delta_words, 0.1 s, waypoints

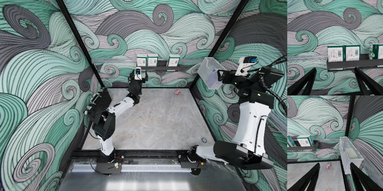R 507 299 450, 5 11 99, 100 0 -5, 75. L -28 386 582, 8 -34 94, 100 2 -8, 93. Camera 802, 0 76 65, 100 0 0

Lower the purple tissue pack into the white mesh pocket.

R left 2 down 18 near 4 tipnear 3 cw 6 tipleft 1 close 1 L down 6 tipaway 1 cw 1 open 1
